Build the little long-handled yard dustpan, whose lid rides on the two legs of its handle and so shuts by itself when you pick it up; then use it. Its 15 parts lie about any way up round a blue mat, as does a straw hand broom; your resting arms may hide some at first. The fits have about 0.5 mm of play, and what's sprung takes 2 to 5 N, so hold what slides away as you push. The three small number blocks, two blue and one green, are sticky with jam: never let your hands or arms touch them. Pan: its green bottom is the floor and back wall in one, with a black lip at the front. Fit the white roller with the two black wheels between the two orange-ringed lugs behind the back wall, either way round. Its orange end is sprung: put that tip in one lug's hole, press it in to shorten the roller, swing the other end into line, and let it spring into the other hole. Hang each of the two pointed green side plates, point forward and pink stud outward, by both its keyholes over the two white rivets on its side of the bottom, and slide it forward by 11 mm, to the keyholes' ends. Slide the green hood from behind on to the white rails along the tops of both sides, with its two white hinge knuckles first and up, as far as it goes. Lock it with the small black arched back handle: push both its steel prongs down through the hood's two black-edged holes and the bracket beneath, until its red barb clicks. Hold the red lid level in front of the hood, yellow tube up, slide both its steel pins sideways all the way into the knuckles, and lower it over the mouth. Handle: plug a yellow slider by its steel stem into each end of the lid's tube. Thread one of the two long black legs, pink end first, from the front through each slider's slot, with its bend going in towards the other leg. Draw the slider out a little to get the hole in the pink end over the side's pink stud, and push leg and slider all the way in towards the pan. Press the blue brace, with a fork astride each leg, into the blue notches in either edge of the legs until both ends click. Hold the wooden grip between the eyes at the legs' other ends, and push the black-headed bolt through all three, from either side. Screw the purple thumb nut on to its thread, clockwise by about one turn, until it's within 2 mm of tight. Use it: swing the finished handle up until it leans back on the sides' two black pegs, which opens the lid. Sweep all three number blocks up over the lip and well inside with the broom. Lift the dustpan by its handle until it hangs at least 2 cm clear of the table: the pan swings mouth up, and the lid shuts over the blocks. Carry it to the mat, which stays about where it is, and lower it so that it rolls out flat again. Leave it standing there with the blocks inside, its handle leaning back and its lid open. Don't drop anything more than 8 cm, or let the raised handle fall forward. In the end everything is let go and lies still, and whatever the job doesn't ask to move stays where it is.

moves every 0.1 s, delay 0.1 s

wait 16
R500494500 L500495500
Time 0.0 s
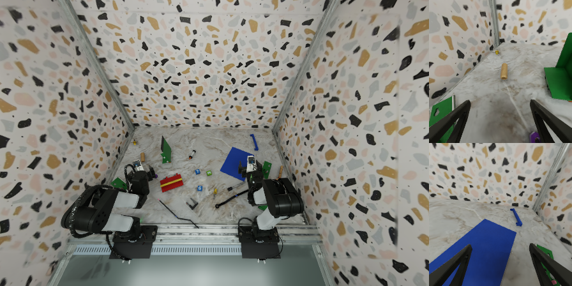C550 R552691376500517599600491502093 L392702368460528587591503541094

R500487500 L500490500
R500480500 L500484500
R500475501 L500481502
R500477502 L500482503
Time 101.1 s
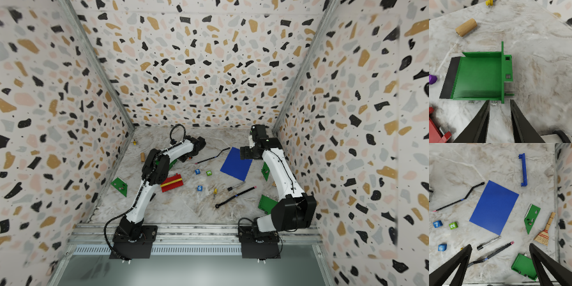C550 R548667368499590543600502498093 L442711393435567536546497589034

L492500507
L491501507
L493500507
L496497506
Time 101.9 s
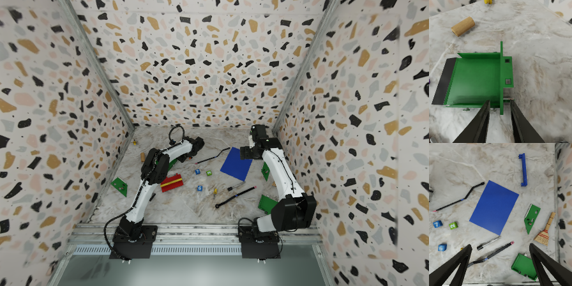C550 R548667368499590543600502498093 L439713394435567536546497589034

L498493504
L498493504
L498493504
L498493504
L498493504
L498493504
L498494503
L499494502
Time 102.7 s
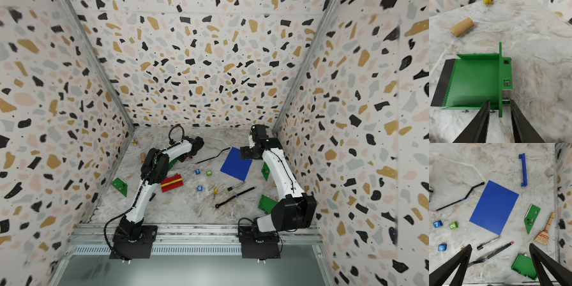C550 R548667368499590543600502498093 L439713395435567537547497588034

L500494501
L501493500
L500493500
L501493500
L501493500
L501493501
L501493501
L501493501
L501493501
L501493501
L501494501
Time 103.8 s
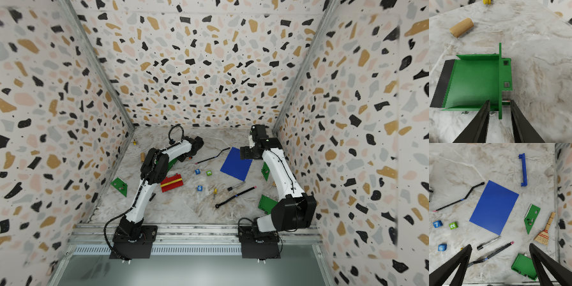C550 R548667368499590543600502498093 L439713395435567537547497588034

L500495500
L500497500
hold
hold
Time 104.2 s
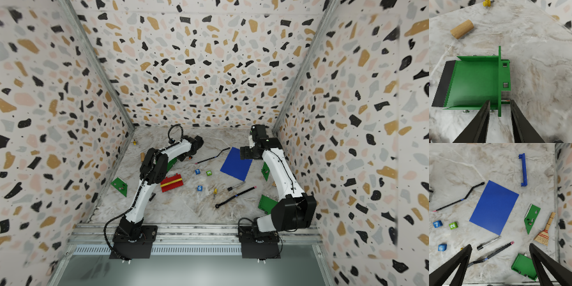C550 R548667368499590543600502498093 L439712396436567538547495588034

hold
hold
L500501499499500500467
L500501499499500500467
L500501499499500500487
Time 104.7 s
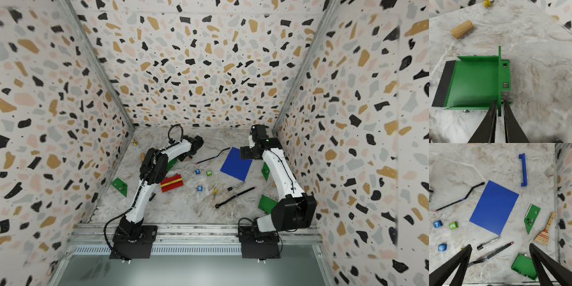C550 R548667368499590543600502498093 L439712396436567538547495588009

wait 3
L501494500
L501488500
L501481500
L500475500
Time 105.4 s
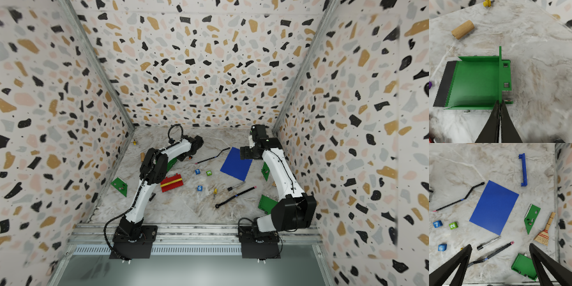C550 R548667368499590543600502498093 L439711395436567537547496588004

L499472500
L499470499
L499468499
L498467498
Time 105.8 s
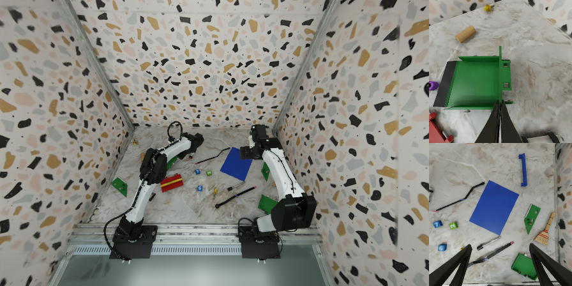C550 R548667368499590543600502498093 L439706396436568537547496588004

L498472495498502500497
L498476493496505499497
L499478492494508498497
L499479491493510498497
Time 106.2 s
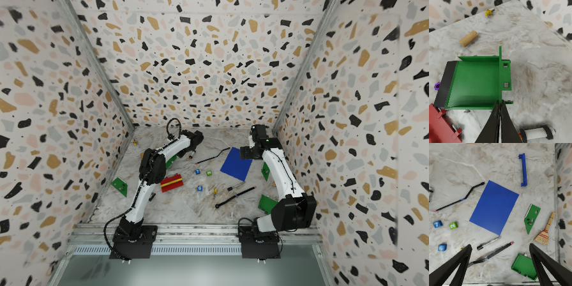C550 R548667368499590543600502498093 L440701395438569536548498587004

L499484491492511498497
L499488491492512498497
L501490492492513497497
L502490492492514497497
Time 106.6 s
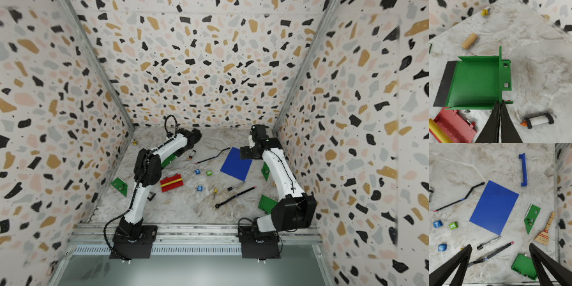C550 R548667368499590543600502498093 L439697392443573536557503582004

L503488492492515496497
L503487492492516496497
L503487491492517495497
L503488490492518495497
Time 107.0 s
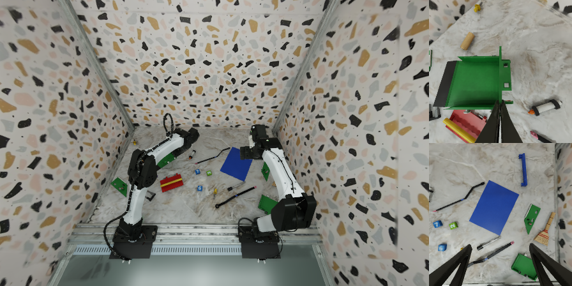C550 R548667368499590543600502498093 L439695388450579536567509574004

L504488490492518495497
L505489490493519495497
L506489491494519496497
L506490490494520496497
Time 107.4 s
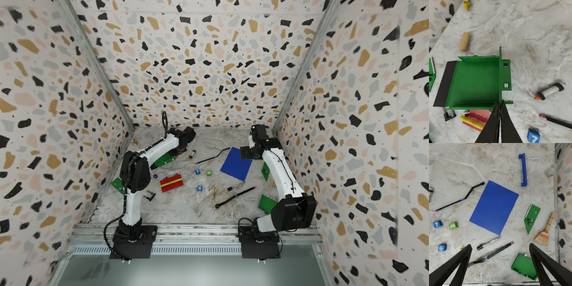C550 R548667368499590543600502498093 L439693385458583536577512563004

L506489491495520495497
L506490492496520494497
L507490492497520494497
L508490493498521494497
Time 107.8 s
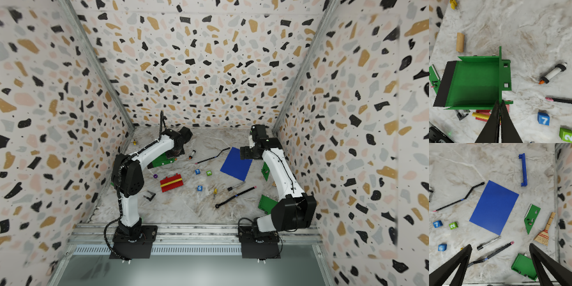C550 R548667368499590543600502498093 L439691380467588535587514547004

L509490493499521494497
L510490493499521494497
L510490494500521494497
L510490495501521494497
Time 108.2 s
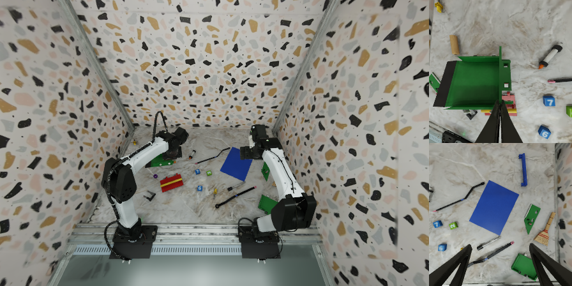C550 R548667368499590543600502498093 L439689375477591535595513529004

L510491495502521494497
L511490496502521494497
L512490496503521493497
L513490497504521493497
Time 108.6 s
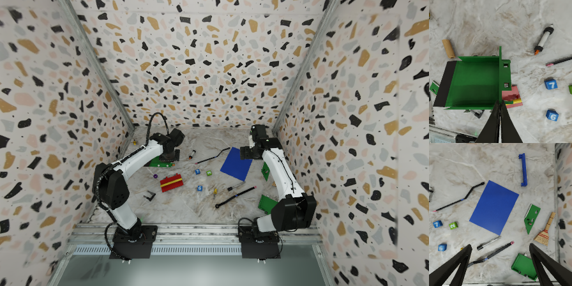C550 R548667368499590543600502498093 L440688370487593535599511507004

L513491496504522493497
L514491497505522493497
L514491498505522492497
L515491498506522492497
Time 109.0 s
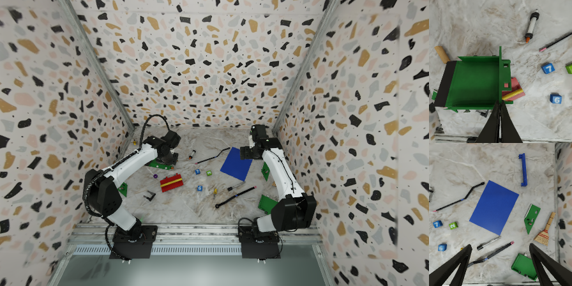C550 R548667368499590543600502498093 L440687365497594535599508488004

L515491499507522492497
L516490499508522492497
L517490499508522492497
L518490499508522491497
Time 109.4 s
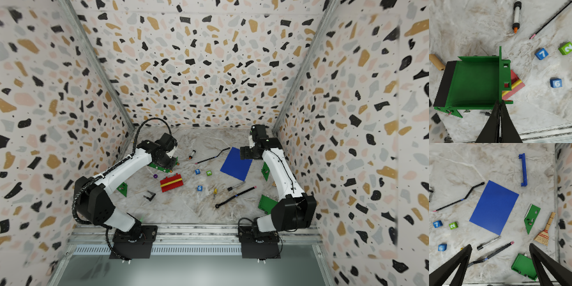C550 R548667368499590543600502498093 L441687361506594534595505469004

L518491500508521491497
L518492502508519491497
L518491504509517492497
L517491509508512492497
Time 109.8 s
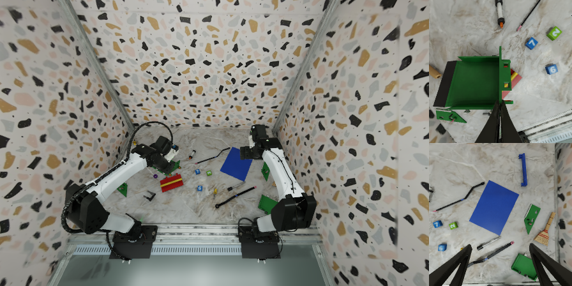C550 R548667368499590543600502498093 L442687356515594532588503453004

L517490509509511492497
L517491509509511492497
L516491507509512491497
L517490508509512491497
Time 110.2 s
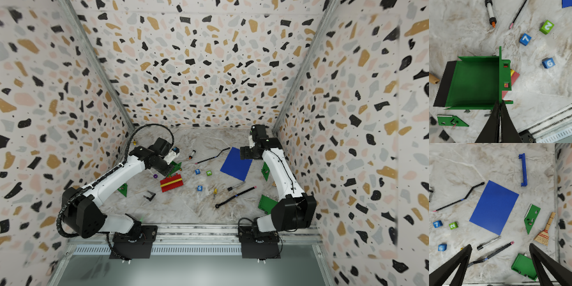C550 R548667368499590543600502498093 L443687354519593531583502445004

L517489511509509491497
L516489514508506492497
L516489515508504492497
L515490516508504492497
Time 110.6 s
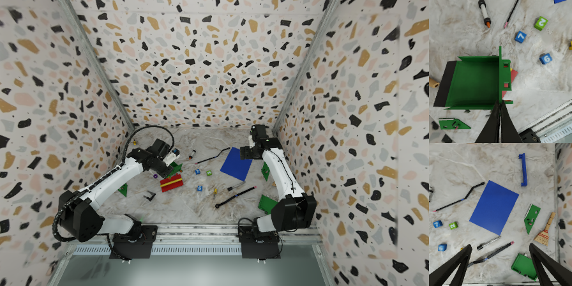C550 R548667368499590543600502498093 L444687353521593531580502440004

L515490516508503493497
L515490516508503493497
L515490516508502493497
L515490515508503492497
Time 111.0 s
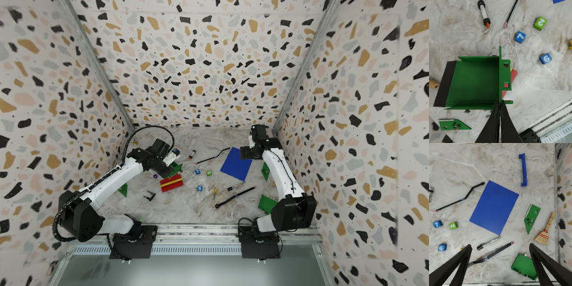C550 R548667368499590543600502498093 L444687353522593531580502439004

L515490515508503492497
L515490515507503492497
L515489516507502492497
L515489516508502492497
L515489516508502493497
L500500500500500500497
hold
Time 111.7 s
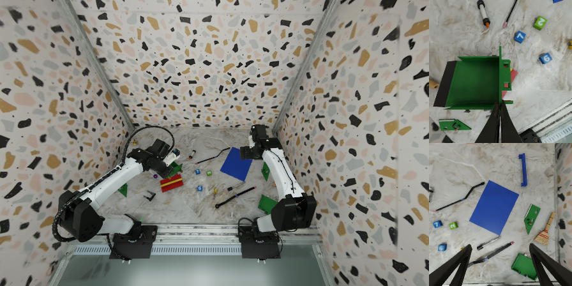C550 R548667368499590543600502498093 L444687353522593531579502439004

hold
L505497506503500497497
L507495509504501496497
L506496507503500497497
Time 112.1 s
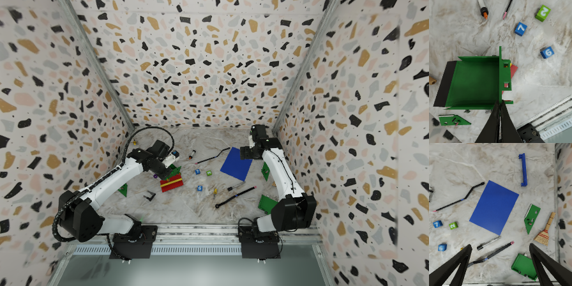C550 R548667368499590543600502498093 L442689350519594527579502439004

L502499503501500499497
L500500501500500500497
hold
L503499503
L504498505503500498497
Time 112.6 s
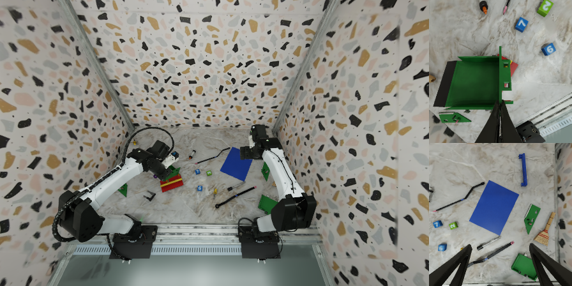C550 R548667368499590543600502498093 L441689349517595525580502439004

L505498506503500498497
L505497507503500497497
L506497507503500497497
L506497507503500497497
L506497507503500497497
L506497507503500497497
L506497507503500497497
L506497507503500497497
L506497507503501497497
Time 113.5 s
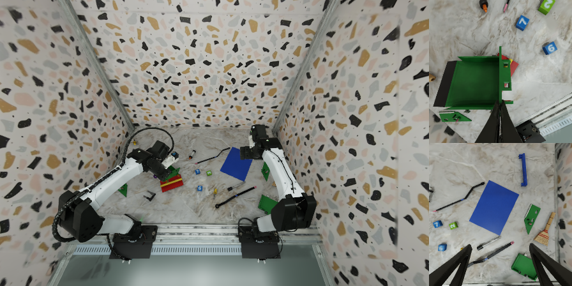C550 R548667368499590543600502498093 L440689349517595525580502439004

L505497505502501497497
L504498503
L503498502
L503498502
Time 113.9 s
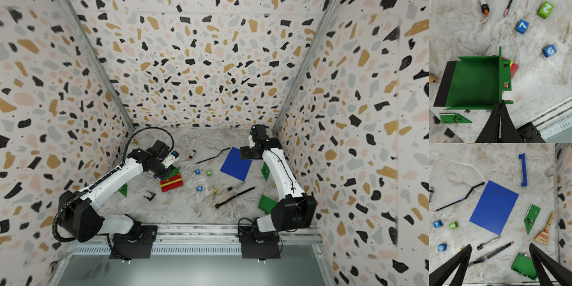C550 R548667368499590543600502498093 L441689350518595527580502440004

L502498502
L502498502
L502498502
L503498502
L503498502
L502498502
L502498502
L502498502
L511492513506501495497
L521485523511503490497
L523483526513503489497
L520486515511508490497
L515490503509513493497
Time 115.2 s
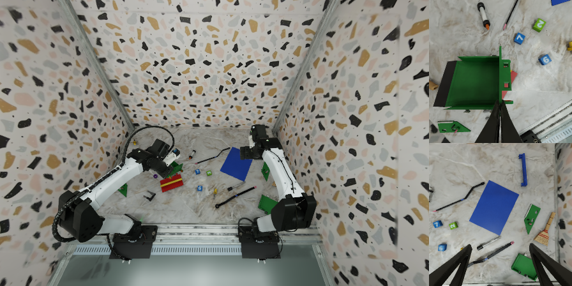C550 R548667368499590543600502498093 L445687354524592532579501439004

L512494492507517494497
L509498486506520496497
L509500485506521496497
L510501486507521496497
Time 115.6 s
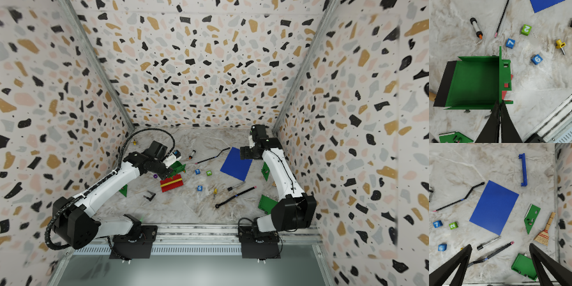C550 R548667368499590543600502498093 L447686352533589533570501428004

L510501486507521495497
L511500486507522495497
L512501486507522495497
L512502485507522494497
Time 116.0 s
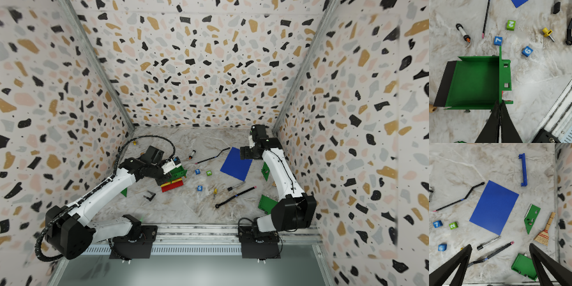C550 R548667368499590543600502498093 L449688346540587530556503417004

L513503484507522494497
L513502483507522493497
L513503482507523493497
L514504481507523493497
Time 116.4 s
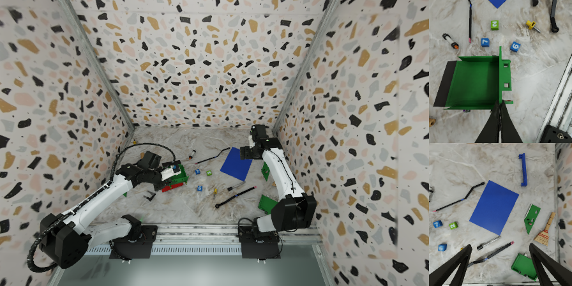C550 R548667368499590543600502498093 L450690340547585525540505408004

L514505479506523492497
L514506478505523492497
L515508475503523491497
L514509473502523490497
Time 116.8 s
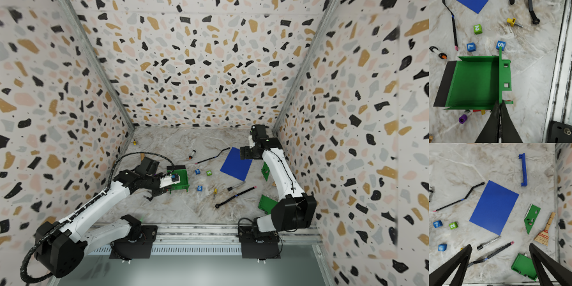C550 R548667368499590543600502498093 L452693333553582519522508403004

L514511469500523490497
L514512467498523489497
L514512464496523488497
L513512461494522488497
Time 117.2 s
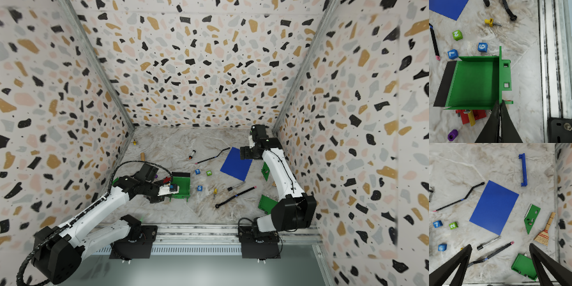C550 R548667368499590543600502498093 L453698326558581510506507400004

L512506470494517489497
L511503471494515489497
L510502471493514489497
L509504469492514489497
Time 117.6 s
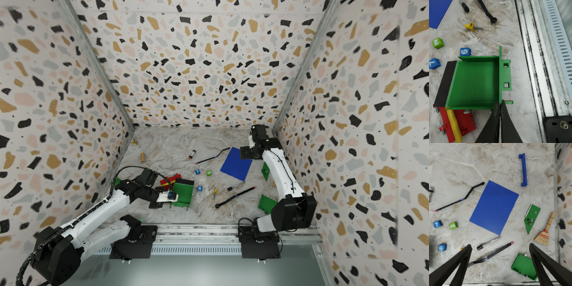C550 R548667368499590543600502498093 L455703317563578497491504401004

L509502472492512490497
L509500474492510490497
L508498476493509490497
L508498476492508490497
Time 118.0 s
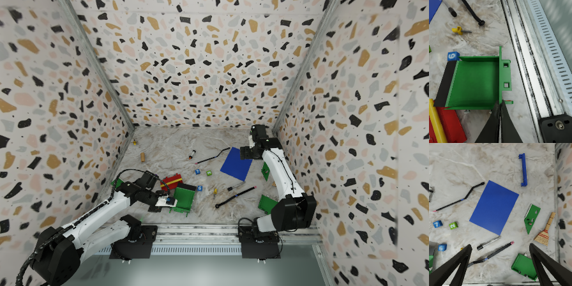C550 R548667368499590543600502498093 L456705312565576491483502401004

L508498477492508491497
L508497478492507491497
L507497478491507491497
L507497477491508491497
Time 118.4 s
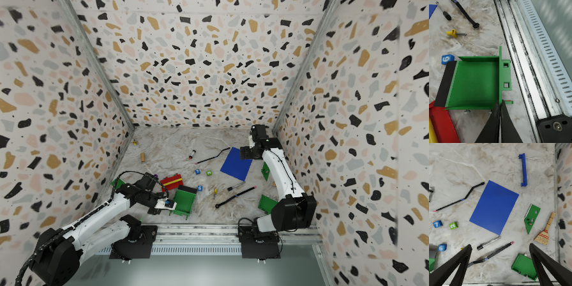C550 R548667368499590543600502498093 L456706309566574488480502402004

L507497479491507492497
L507496481491505492497
L507495483492504493497
L507495484492504493497
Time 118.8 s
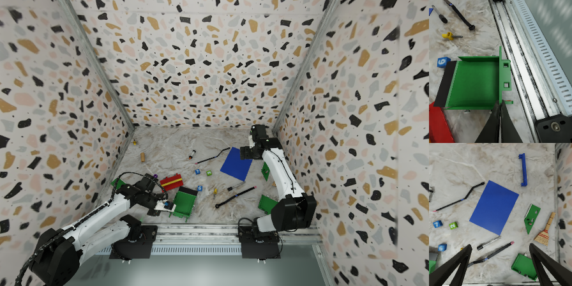C550 R548667368499590543600502498093 L456706308567573485477502403004

L507495485492504493497
L507495485492504493497
L507495485492504493497
L507495485492504493497
L507495485491504493497
L507495484491504493497
L507495485492504493497
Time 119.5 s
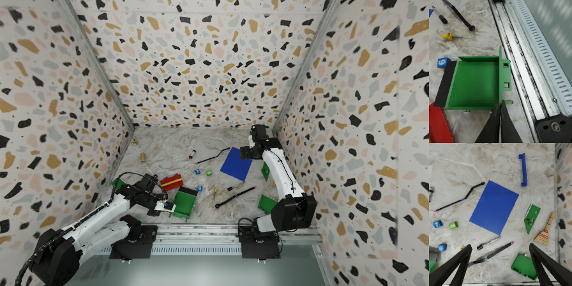C550 R548667368499590543600502498093 L456706307567573485476502403004

L507495485492504493497
L507495485492504493497
L507495485492503493497
L507495485492503493497
L507495485491503494497
L507495485491503494497
L507495486491503493497
L506495486491503493497
L507495486492503493497
L507494486492503493497
L507494486492503493497
L507495486491503494497
L507495486491503494497
L507495486491503494497
L507494486492503493497
L507494486492503493497
L507494486492503493497
L507495486491503494497
L507495486491503494497
L507494486492503494497
L507494486492503493497
L507494486492503493497
L506495486491503494497
L507495486492503494497
L507495486492503494497
L507494486492503493497
L506495486491503494497
L506495486491503494497
L507495486491503494497
L507494486492503493497
L507494486492503493497
L507494486492503493497
L507495486492503494497
L507499486492503493497
L507504486492503493497
L507504487492503493497
L508503488493503493497
L509501490494503492497
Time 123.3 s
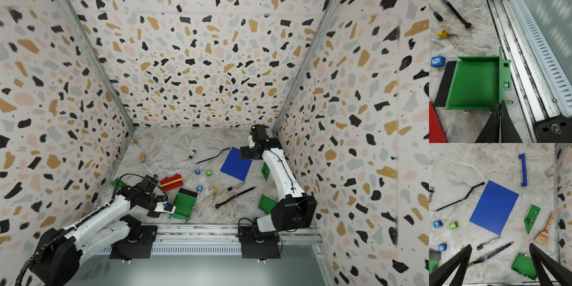C550 R548667368499590543600502498093 L456709306567573484476501403004

L509502490494503492497
L508503489493503492497
L507505489493503493497
L506507489493503494497
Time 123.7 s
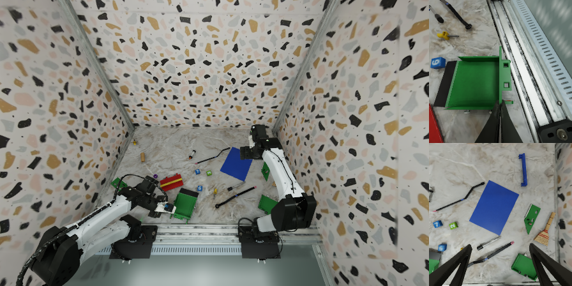C550 R548667368499590543600502498093 L457710307569571484476502403004

L504506489494503495497
L502505489494502497497
L501504489494502498497
L500504489494502498497
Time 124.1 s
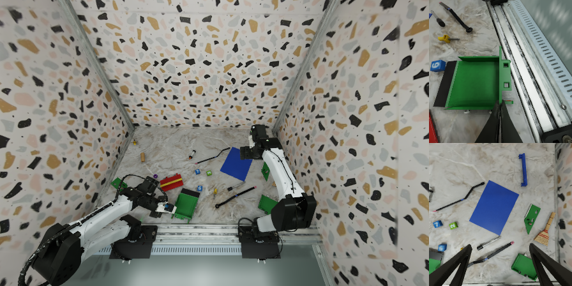C550 R548667368499590543600502498093 L458710307571569484475503403004

L500504489494502499497
L500504488494502499497
L500504489494502499497
L500504489494502499497
L500504489494502499497
L500504489494502499497
L500504489494502499497
L500503489494502499497
L499503490494501500497
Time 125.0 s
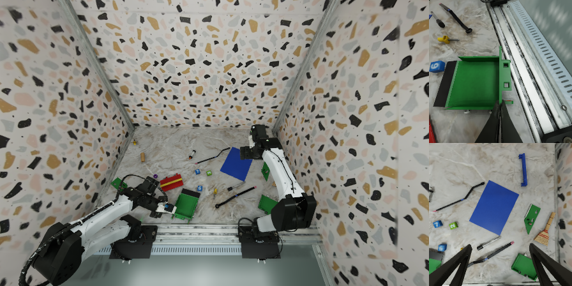C550 R548667368499590543600502498093 L459711306572568483474502403004

L499502491496501500497
L499502492496501500497
L498502493496501501497
L498501494497500501497
